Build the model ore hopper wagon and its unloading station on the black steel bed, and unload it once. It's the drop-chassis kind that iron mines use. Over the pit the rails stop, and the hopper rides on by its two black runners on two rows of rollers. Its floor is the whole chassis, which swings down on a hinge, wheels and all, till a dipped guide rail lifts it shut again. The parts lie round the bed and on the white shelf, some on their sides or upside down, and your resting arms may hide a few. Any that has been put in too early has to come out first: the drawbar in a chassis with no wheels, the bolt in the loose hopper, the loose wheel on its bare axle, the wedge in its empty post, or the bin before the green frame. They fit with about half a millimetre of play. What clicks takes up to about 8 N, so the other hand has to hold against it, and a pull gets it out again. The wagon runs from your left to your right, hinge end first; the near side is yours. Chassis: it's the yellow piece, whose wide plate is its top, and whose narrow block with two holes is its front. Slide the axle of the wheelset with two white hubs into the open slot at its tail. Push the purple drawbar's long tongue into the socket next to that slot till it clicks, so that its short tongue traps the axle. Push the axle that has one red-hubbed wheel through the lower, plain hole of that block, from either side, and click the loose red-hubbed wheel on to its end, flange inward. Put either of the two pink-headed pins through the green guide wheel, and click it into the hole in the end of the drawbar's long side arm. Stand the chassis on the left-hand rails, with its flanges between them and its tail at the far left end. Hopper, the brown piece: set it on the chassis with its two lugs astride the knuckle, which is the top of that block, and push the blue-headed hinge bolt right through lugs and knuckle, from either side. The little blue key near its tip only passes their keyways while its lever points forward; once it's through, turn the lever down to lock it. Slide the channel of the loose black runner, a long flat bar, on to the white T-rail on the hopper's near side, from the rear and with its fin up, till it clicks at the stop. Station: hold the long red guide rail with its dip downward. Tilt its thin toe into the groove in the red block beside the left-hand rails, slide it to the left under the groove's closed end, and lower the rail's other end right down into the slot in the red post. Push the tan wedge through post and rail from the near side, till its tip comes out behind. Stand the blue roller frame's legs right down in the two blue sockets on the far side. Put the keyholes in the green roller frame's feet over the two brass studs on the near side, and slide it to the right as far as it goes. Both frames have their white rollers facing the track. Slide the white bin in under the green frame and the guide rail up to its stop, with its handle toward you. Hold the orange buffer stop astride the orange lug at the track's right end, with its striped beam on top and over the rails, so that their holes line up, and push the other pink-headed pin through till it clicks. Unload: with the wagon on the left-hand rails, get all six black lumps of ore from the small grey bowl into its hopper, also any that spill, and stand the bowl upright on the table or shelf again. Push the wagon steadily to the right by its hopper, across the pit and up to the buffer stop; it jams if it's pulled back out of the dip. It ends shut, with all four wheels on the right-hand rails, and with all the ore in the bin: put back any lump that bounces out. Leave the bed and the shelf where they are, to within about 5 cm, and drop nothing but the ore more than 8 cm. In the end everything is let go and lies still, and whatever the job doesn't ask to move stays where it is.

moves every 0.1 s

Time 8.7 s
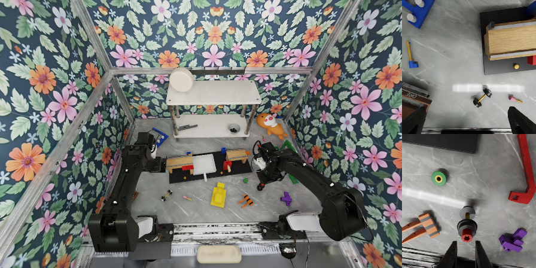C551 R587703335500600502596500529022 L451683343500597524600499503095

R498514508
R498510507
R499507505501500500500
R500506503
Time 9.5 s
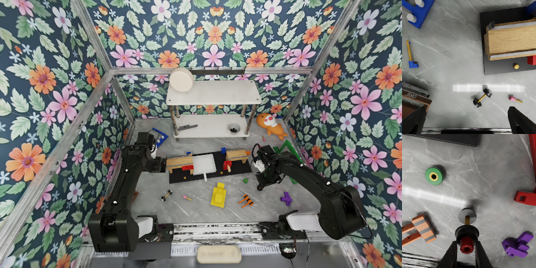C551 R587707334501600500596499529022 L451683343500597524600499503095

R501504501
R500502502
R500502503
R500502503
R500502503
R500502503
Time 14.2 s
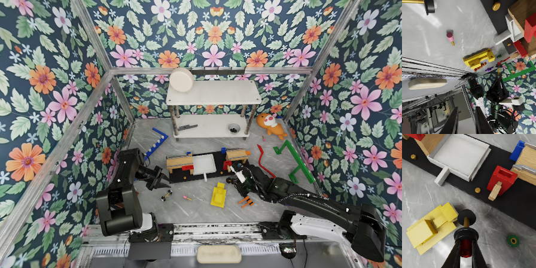C551 R548697333457578546578505563014 L473688326577563494536465586021

R479482506509498510490 L529506508485481479500
R479483506508498511490 L529510516488487486500
R479484505508497510490 L528512521491492491500
R478484505508497510490 L525510511489498494500
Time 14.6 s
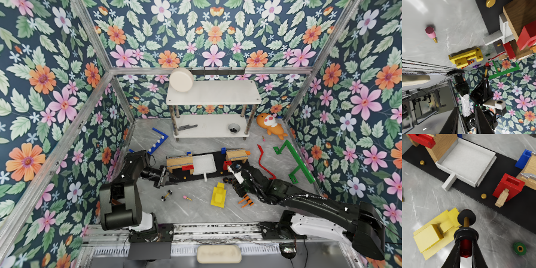C551 R545696332453574547575506565014 L479691332583556498525467591021

R476483504508497511490 L522508499486501496500
R475482504508497511490 L515503493487500496500
R475480505508497512490 L510499492489499496500
R471477505508496514490 L506496493492498496500
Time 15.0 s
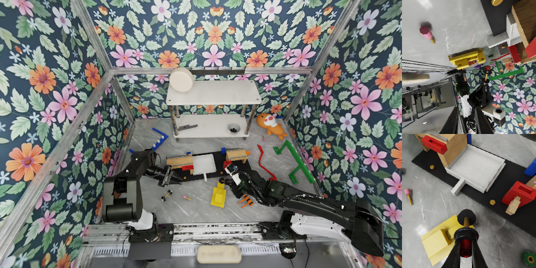C551 R540696331448571547572508569014 L483694333583555493527472592021

R468475504508496515490 L505495493493498496500
R461473501508494517490 L505495493493499496500
R457471498507493519490 L505495493493499496500
R452469496507491521490 L505496493494499497500
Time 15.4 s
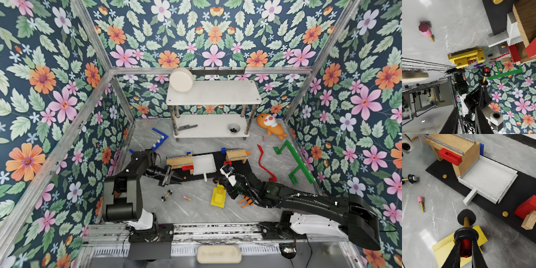C551 R532694330440566546568511573014 L483694333584554492525474593021

R448466494507490522490 L504496494495499498500
R445465492506489523490 L502498495496499498500
R445463491506488523490 L501499495
R456461495506491521490 L501500496
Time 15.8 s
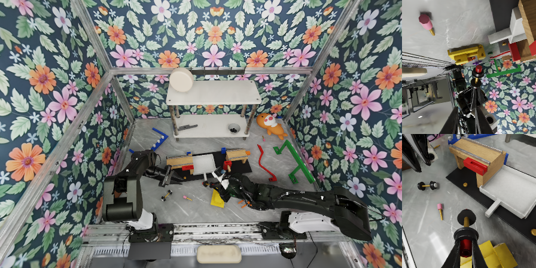C551 R521695326430560539559517579014 L484693332585552492524477594021

R458459496506492521490 L500501497
R459458496506493520490 L500501498
R459460495506493519490 L500502498
R464460496505493518490 L500502498
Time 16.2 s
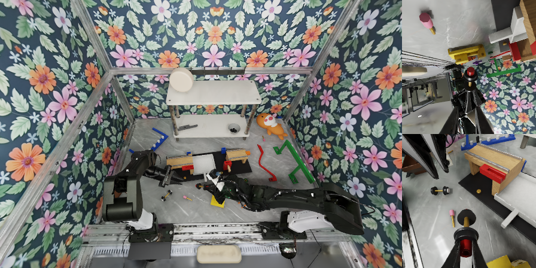C551 R513694323425556535553520582014 L484693332585552491523477595021

R470464499505495516490 L500501499
R475468500504496513490
R478472500504497511490
R479473499503497510490
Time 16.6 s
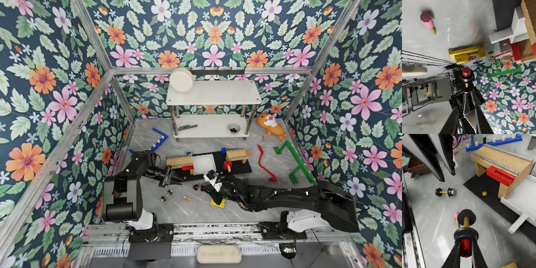C551 R511695323423555533551521584014 L484693332585552491523477595021

R480474500503497510490
R480475500503497509490
R481476500503498509490
R481474500503498510490
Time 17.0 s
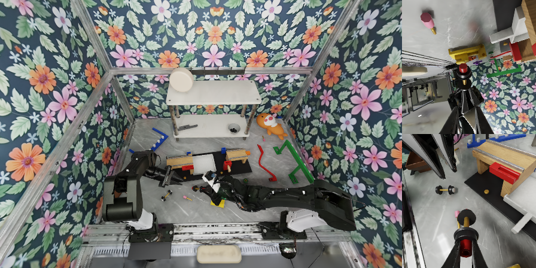C551 R510697322424556532550521584014 L484693331585552491523478595021

R483472501504498510490
R484470502504499511490
R484469503504499511490
R484469503504499511490
R484469503504499511490
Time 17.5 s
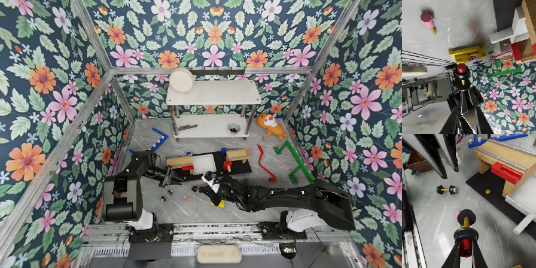C551 R509696322423556531550521584014 L484693331585552491523478595021

R486472503504499510490
R490479502503499508490
R494487501502499505490
R497492500501499503490
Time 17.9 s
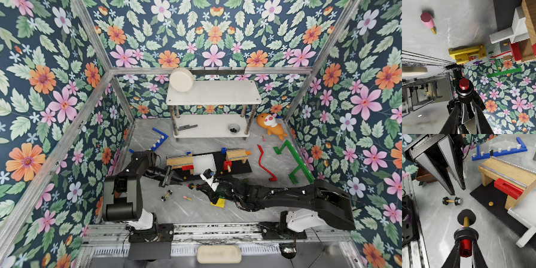C551 R505691322419549532548522585014 L484693331585552491523478595021

R499495500
R500497499
hold
hold
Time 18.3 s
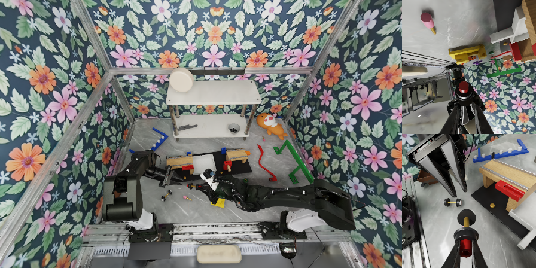C551 R505690322418548532547523585014 L484693331585552491523478595021

hold
hold
hold
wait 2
L501502500
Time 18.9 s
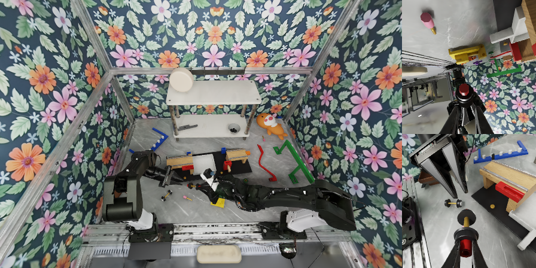C551 R505689322418548532547523585014 L484693331585552491524477595021

L502504501
L503505500501500499500
L503505501
L504505501
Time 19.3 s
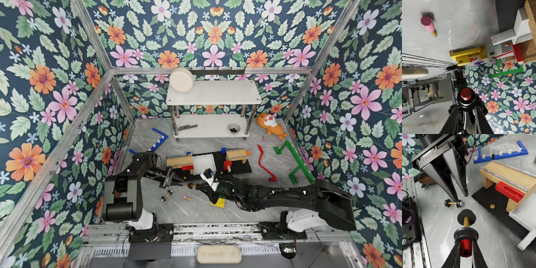C551 R505689322418548532547523585014 L485695331585552491525477594021

L504504502
L505504502500498498500
L505503502500498497500
L505503502500498497500
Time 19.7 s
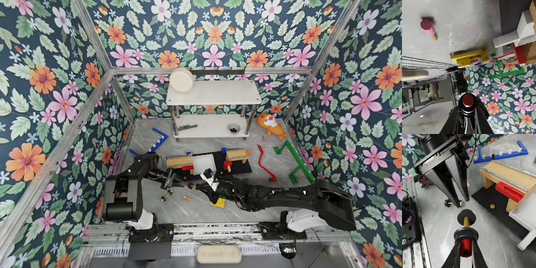C551 R505689322418548532547523585014 L486697330585552491525477594021

L505502503501498497500
L506502504501498498500
L506501504
L507500504
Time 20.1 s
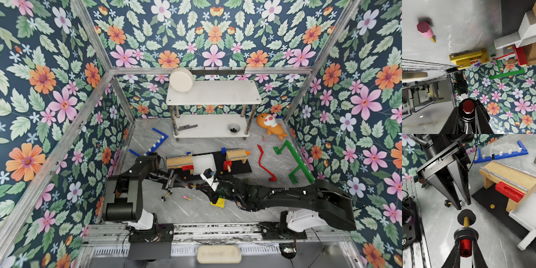C551 R505689322418548532547523585014 L487698330585551491524476594021

L506501504500498498500
L506501503500498498500
L506501504500498498500
L507500504500498498500
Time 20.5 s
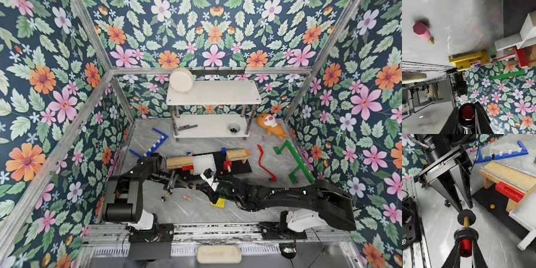C551 R505689322418548532547523585014 L489700330585551491524476594021

L507500504500498498500
L507499501
L506499498498499498500
L505498498
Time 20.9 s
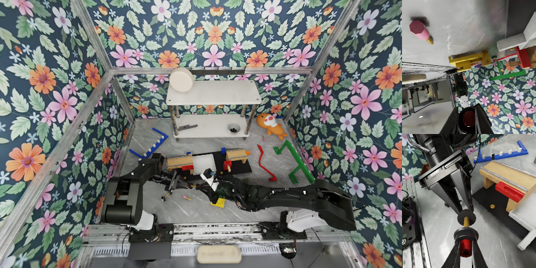C551 R505689322418548532547523585014 L490700329585551491524477594021

L504498500
L502498502
L502497502
L502497502
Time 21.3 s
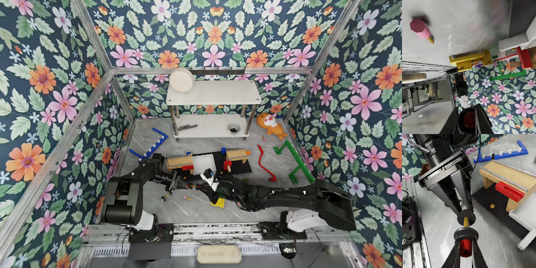C551 R505690322418548532547523585014 L491700329585551491524477594021

L502497502
L501497502
L501498501
hold
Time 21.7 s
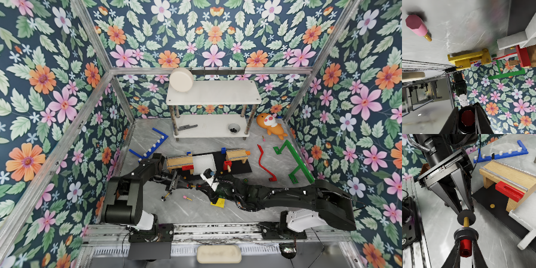C551 R505690322418548532547523585014 L491700330586550491523477595021

hold
hold
hold
L500500501500500500478
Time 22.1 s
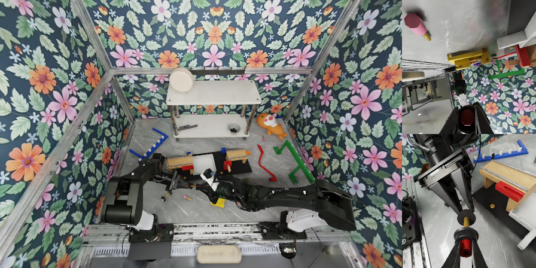C551 R505690322418548532547523585014 L491700330586550491523477595017

L500500501500500500478
L500500500500500500487
L500500500500500500487
L500500500500500500487
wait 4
L497503502501500501490
L495506503501499502490
L494509504501500503490
L494512504502500504490
L491515503502501504490
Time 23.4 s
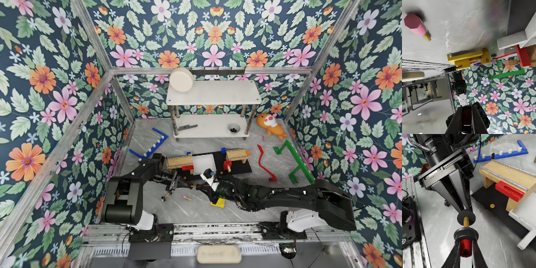C551 R505690322418548532547523585014 L491700330586550491523477595013

L489516503502501505490
L487514500500502503490
L487510496499503502490
R498498500 L490507494498503501490
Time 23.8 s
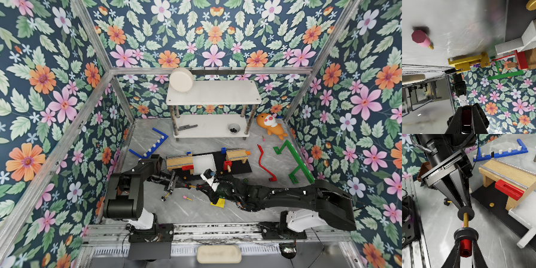C551 R506690322419549532547523585014 L489702330587549492522477595013

R498498501 L492504497499503501490
R499498501 L493503501
R499498502 L492502504499501501490
R499498502 L492501507
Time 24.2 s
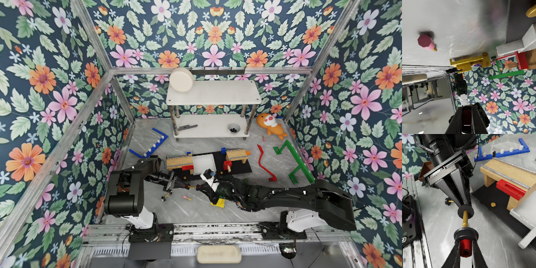C551 R505690322418549531546523586014 L487703331587548491523477595013

R499498502 L492501507500500501490
R499498502 L494501505
R499498501 L495502502
R499498501 L497502501
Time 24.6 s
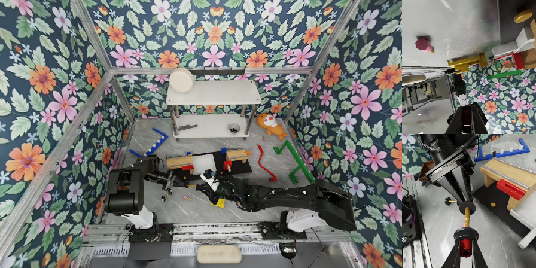C551 R505690322418549531546523586014 L486703332587548492522476594013

R499498501 L497502501
R499498501 L497501501
R499498501 L497501501
R499498501 L497501500
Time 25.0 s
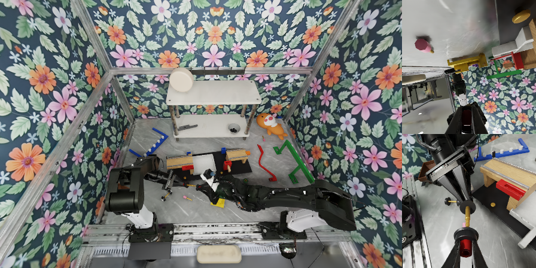C551 R505690322418549531546523586014 L486703332587548492522476594013

R499498501 L498502499
R499498501 L498502498
R499498501 L499502499
R499498501
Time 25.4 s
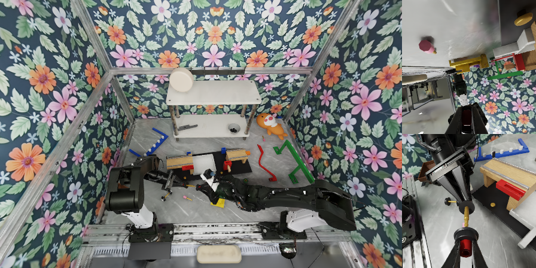C551 R505690322418549531546523586014 L485703332587549491523477595013

R499498500
hold
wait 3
R513507502496504496490
R527514503491508491490
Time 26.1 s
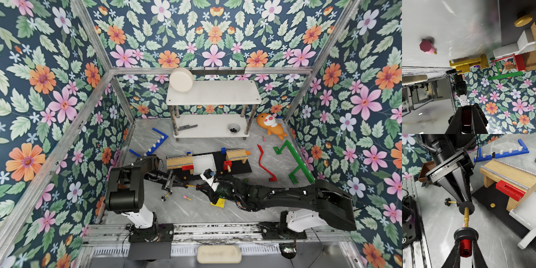C551 R506690322419549532547523585014 L485703332587549491523477595013

R529516502491508490490
R538522501488510487490
R544530499485511484490
R541531498486510485490
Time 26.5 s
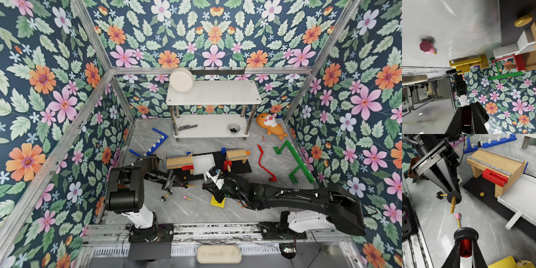C551 R514691323425557534556525579014 L485703332587549491523477595013

R546533496484511484490
R550536494483512482490
R545534494485510484490
R548534492484511483490
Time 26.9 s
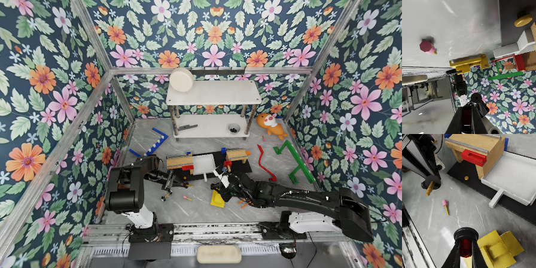C551 R524694324435567535566527570014 L485703332587549491523477595013

R552535491482511482490
R547532491484510484490
R549531489483510484490
R551531485481509483490
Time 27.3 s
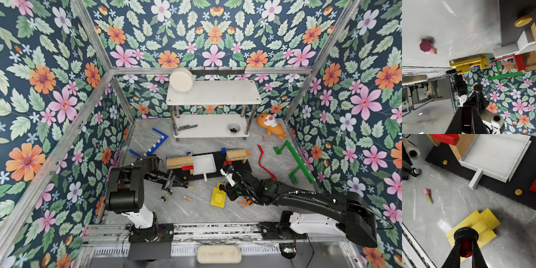C551 R535698325447578534575526560014 L485703332587549491523477594013

R547529485482508484490
R550528484481509484490
R551526482480509484490
R543521484482507487490
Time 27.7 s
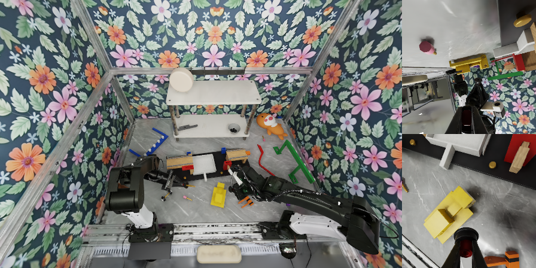C551 R548703325459587528584523549014 L485703332587549491523477594013

R544519485482508487490
R545517487482509487490
R551517491482511485490
R553518491482511484490
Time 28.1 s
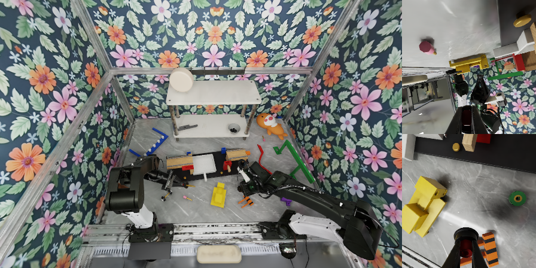C551 R560706328471593523592520535014 L485703332587549491523477594013

R539516486485506487490
R539518485483506487490
R543518487482507486490
R551520491481510485490
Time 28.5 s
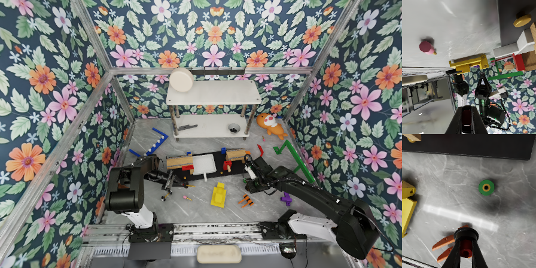C551 R571708330482597517596514523014 L485703332587549491523477594013

R553520491481511484490
R540516486484506487490
R535516488485507490490
R531515490486509492490
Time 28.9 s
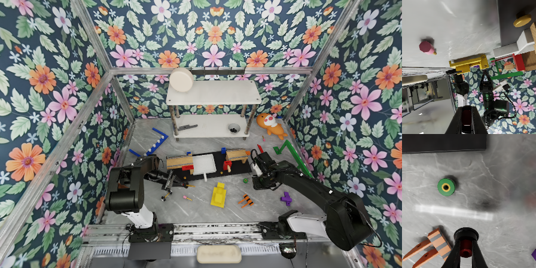C551 R582712333493599510599506510014 L485703332587549491523477594013

R527514491486509494490
R519517491489506495490
R512518491492502496490
R509519491494501497490
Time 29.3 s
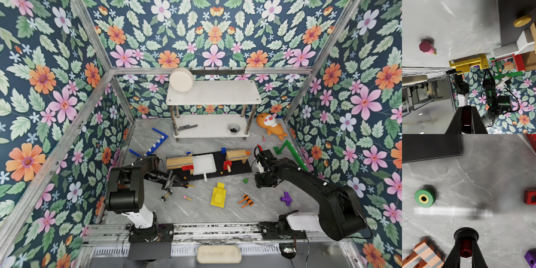C551 R586715337496600508600504503014 L485703332587549491523477594013

R509518489493501497490
R510518481491501497490
R510519475488500496490
R510520470487500496490
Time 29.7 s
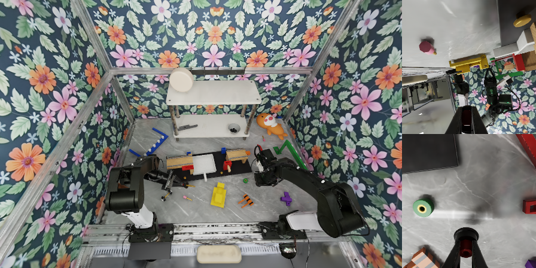C551 R586716339496599510600504503014 L485703332587549491523477594013

R510521469486500496490
R510521468486500496490
R509519470487500496490
R509517472488500497490
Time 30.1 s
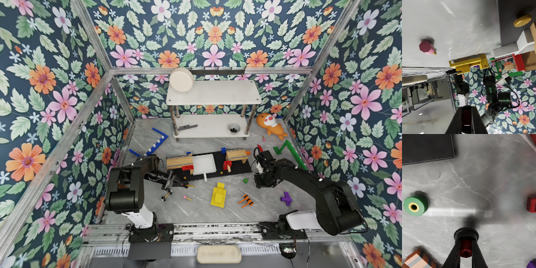C551 R587718337496600508600503503014 L485703332587549491523477594013

R508514473488500497490
R508513474488501497490
R508513473488501497490
R508512474489501497490
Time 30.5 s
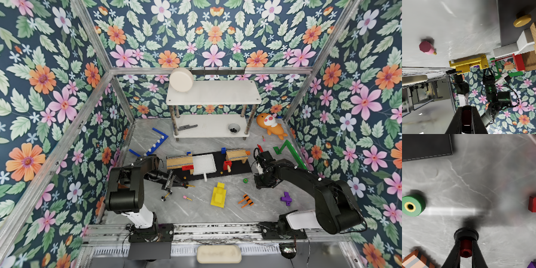C551 R587720336497600506600503503014 L485703332587549491523477594013

R507510476490501497490
R505506483492501498490
R503503489495500499490
R502501494
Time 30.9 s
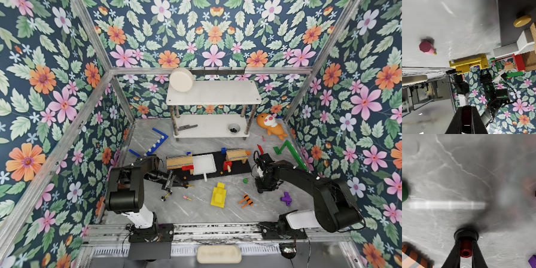C551 R589722332499600499600501503014 L485703332587549491523477594013

R501500497
hold
hold
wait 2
R501500495498500499523
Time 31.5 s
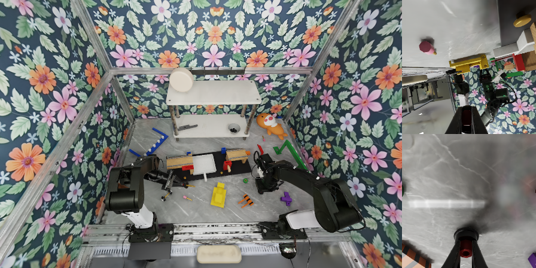C551 R589722331500600498600501502016 L485703332587549491523477594013

R503499488495500498523
R505489483493500498518
R505479480491500498500
R500470498499500500500
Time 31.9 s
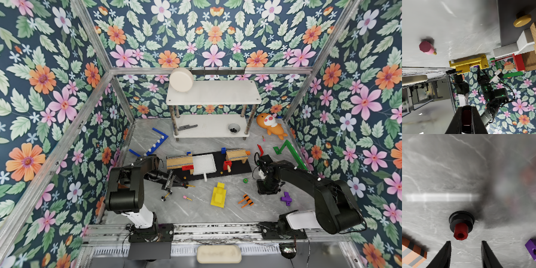C551 R591720326502600491600498502035 L485703332587549491523477594013

R495464520508500502500
R494473522509500502500
R496484514506500502500
R499493505
